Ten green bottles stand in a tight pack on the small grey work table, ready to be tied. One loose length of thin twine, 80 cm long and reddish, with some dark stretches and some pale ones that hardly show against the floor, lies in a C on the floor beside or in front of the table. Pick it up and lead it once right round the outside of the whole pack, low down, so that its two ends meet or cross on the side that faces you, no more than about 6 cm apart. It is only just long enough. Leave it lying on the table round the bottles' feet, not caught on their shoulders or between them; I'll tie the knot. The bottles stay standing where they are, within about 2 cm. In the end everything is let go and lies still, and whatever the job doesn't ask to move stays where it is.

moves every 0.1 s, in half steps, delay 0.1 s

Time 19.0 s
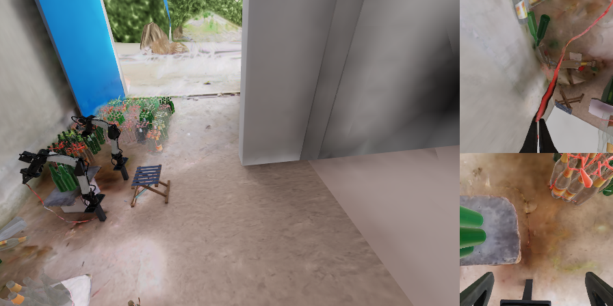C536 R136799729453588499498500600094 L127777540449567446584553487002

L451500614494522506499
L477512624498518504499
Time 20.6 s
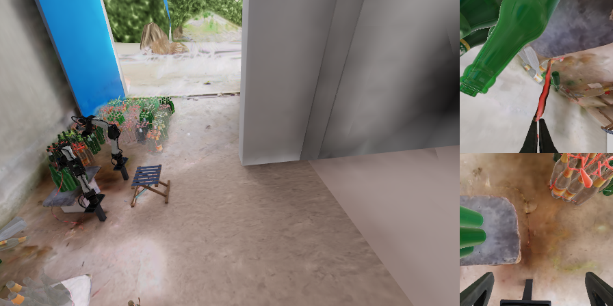C536 R136799729453588499498500600094 L140804607445577467578533446002

L512478476496498512499
L512478476496500510499
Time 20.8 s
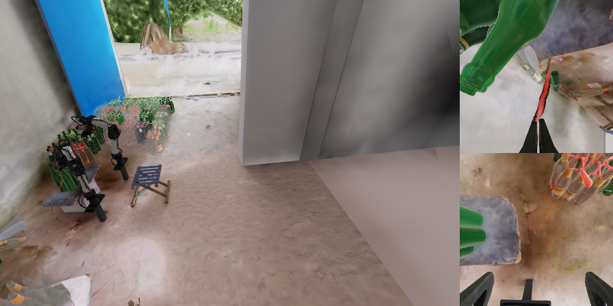C536 R136799729453588499498500600094 L140803607444576467578533446002

L510482478496500508499
L506488484496500506499
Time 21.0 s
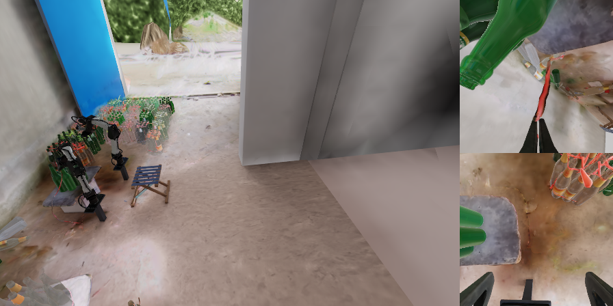C536 R136799729453588499498500600094 L141801605442575467577536447002

L502498492
hold
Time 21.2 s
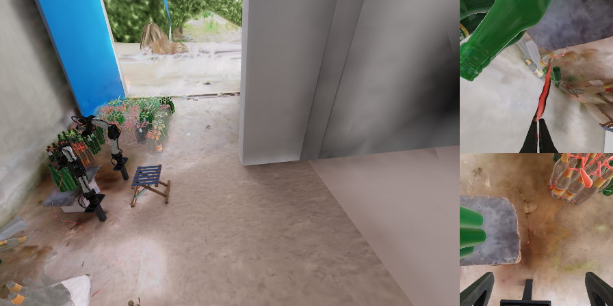C536 R136799729453588499498500600094 L142800604441573466576536446002

hold
L498500504
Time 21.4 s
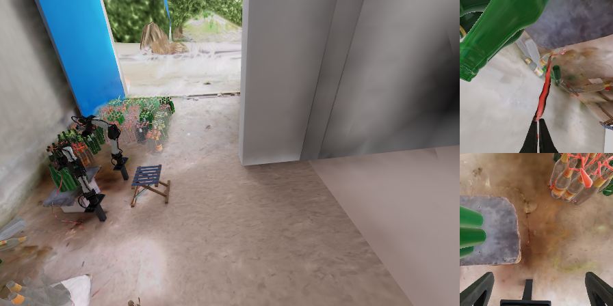C536 R136799729453588499498500600094 L142801603441573465576536446002

L498500504
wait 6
L498500518500506498499
L498498534500512498499
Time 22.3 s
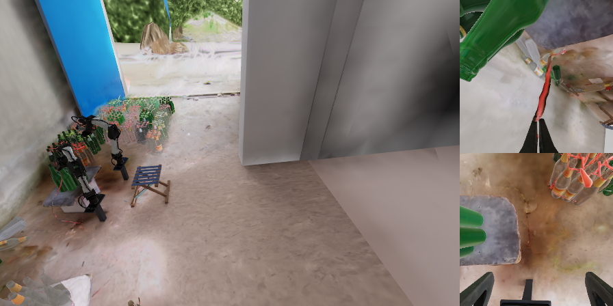C536 R136799729453588499498500600094 L142801604441573465576536446002

L497494576500528496499
L497490610500542494499
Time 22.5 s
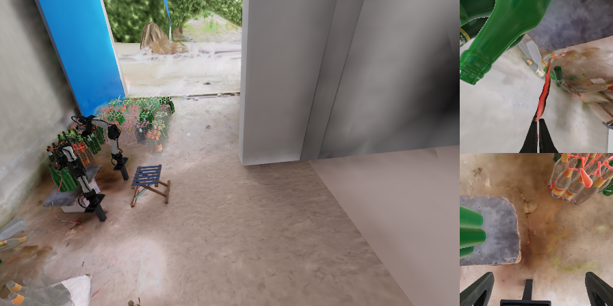C536 R136799729453588499498500600094 L142801608440573468573535442002

L497488638500552494499
L499488652498556494499
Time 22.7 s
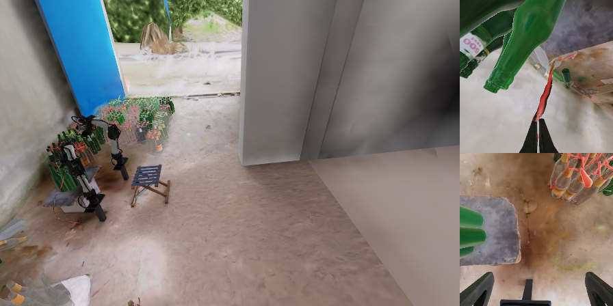C536 R136799729453588499498500600094 L142799618437573475565533432002

L509492660496562490499
L517494664494566488499
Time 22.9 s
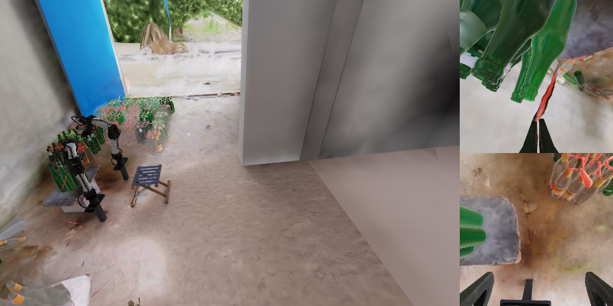C536 R136799729453588499498500600094 L142798630435574483555530422002

L531502664500566484499
L541508662508564482499
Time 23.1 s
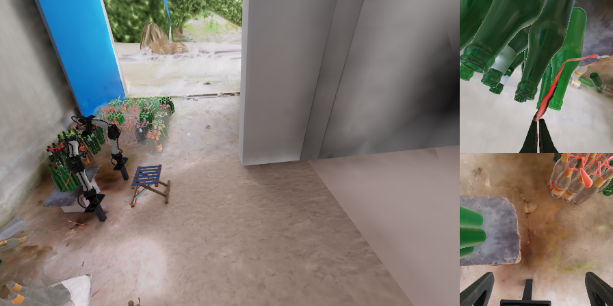C536 R136799729453588499498500600094 L144798642434575492541527413002

L523514662520550482499
L501518666530540482499
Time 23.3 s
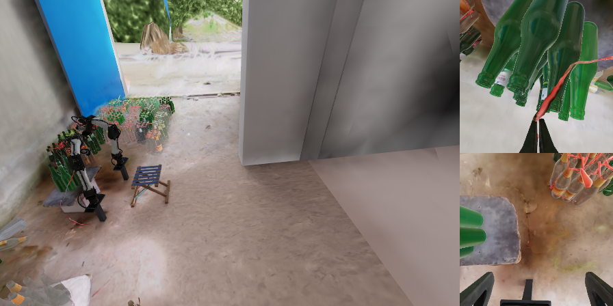C536 R136799729453588499498500600094 L148799653437578503530527408002

L463520668542524484499
L439520666550516486499
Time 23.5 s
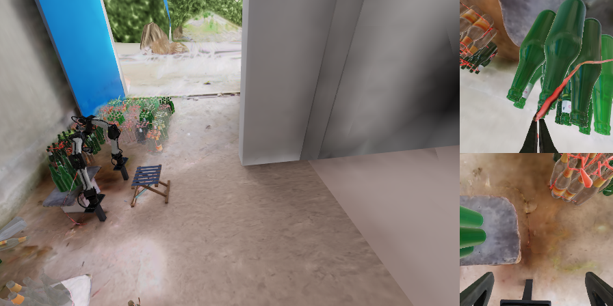C536 R136799729453588499498500600094 L146801665441580512524532408002

L405512645560502488499
L383502631566494490499
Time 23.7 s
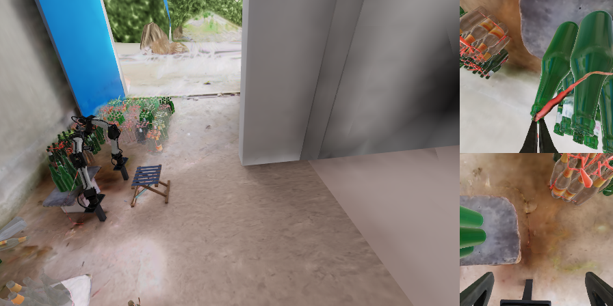C536 R136799729453588499498500600094 L140804675443580520525540412002

L363490599570486490499
L351484577572478491499
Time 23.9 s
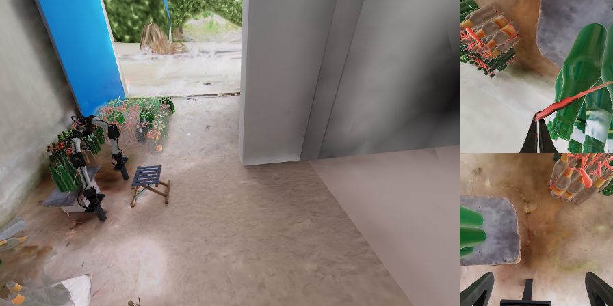C536 R136799729453588499498500600094 L130805681443578527530550419002

L348480541574470489499
L346476521574466489499
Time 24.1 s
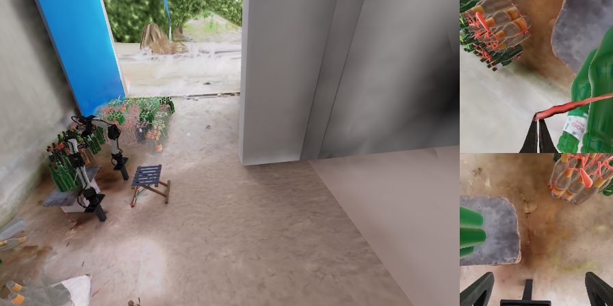C536 R136799729453588499498500600094 L117805682442575532538560430002

L354476489572462485499
L362474473572458483499
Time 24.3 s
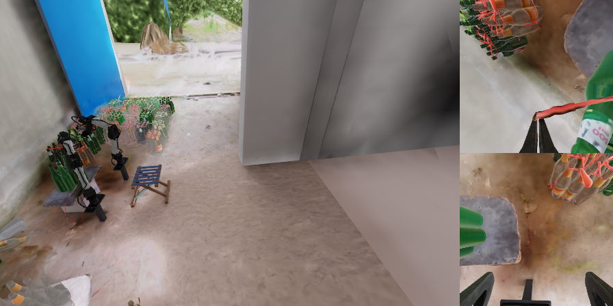C536 R136799729453588499498500600094 L105805679441572535548567443002

L380476445570454476499
L393476427570450474499
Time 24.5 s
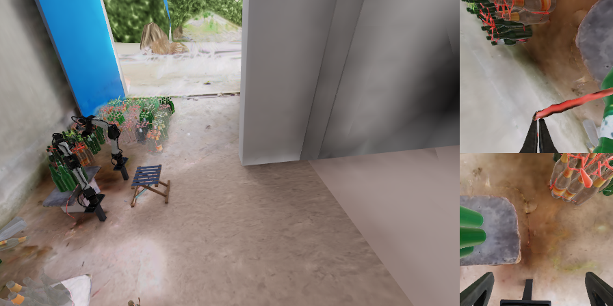C536 R136799729453588499498500600094 L095805672439571536559570460002

L411482411570444468499
L427488399570440464499
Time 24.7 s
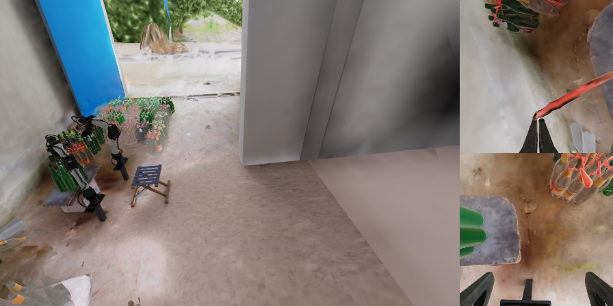C536 R136799729453588499498500600094 L087806663439571534569569479002

L445480392572436467499
L457460388574432473499
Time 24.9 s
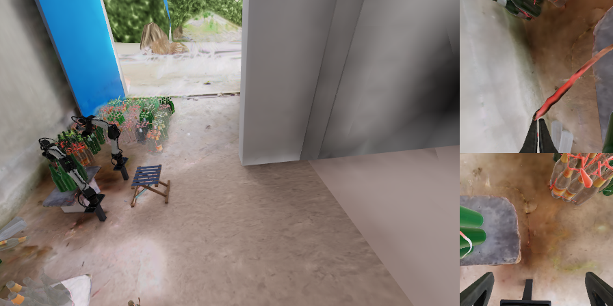C536 R136799729453588499498500600094 L081812652442576531580561500002

L471444386574430479499
L475440382574426481499
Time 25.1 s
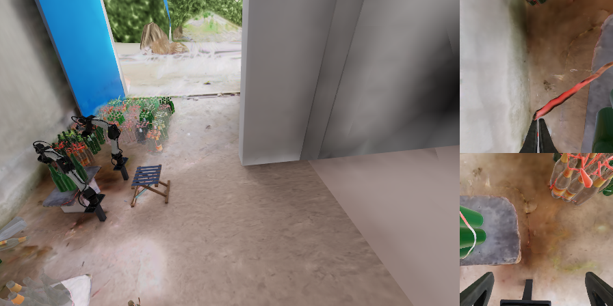C536 R136799729453588499498500600094 L079812641443577529582552524002

L493458382570426478499
L505470386570424478499
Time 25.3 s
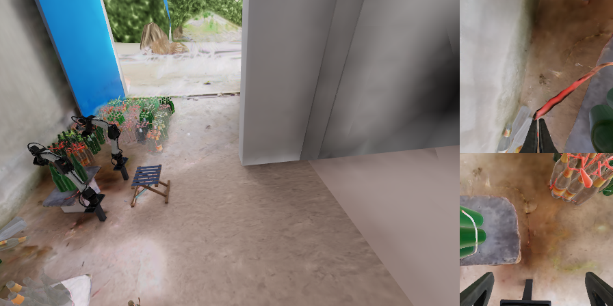C536 R136799729453588499498500600094 L078811629442577526577542547002

L531480400568426476499
L543478410566426478499
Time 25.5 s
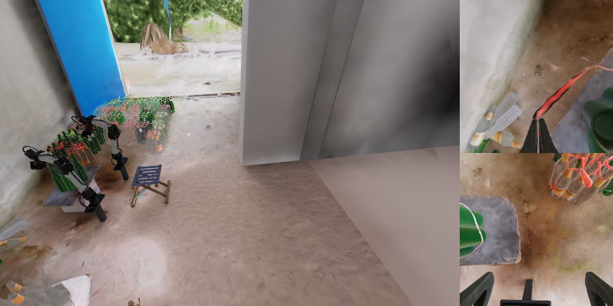C536 R136799729453588499498500600094 L080814618445580523569528567002

L555482418564424480499
L563488422562422480499
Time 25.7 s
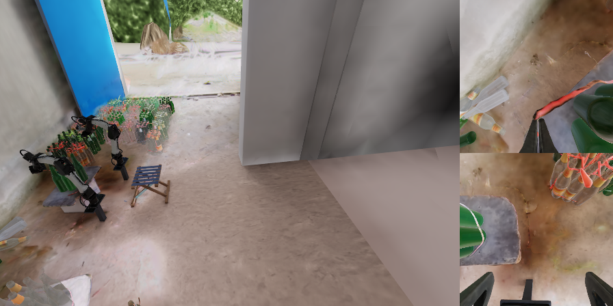C536 R136799729453588499498500600094 L086816609448583521555514582002

L571504428560420478499
L574516437556418478499
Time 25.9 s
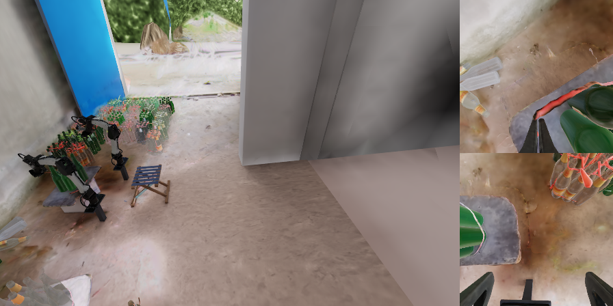C536 R136799729453588499498500600094 L093819602451585519537501593002

L582532449554418476499
L588544461552416476499
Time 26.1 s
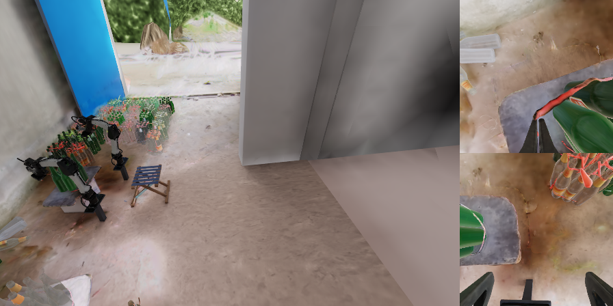C536 R136799729453588499498500600094 L101824596455588517516489598002

L596552479548416476499
L600554493546416478499
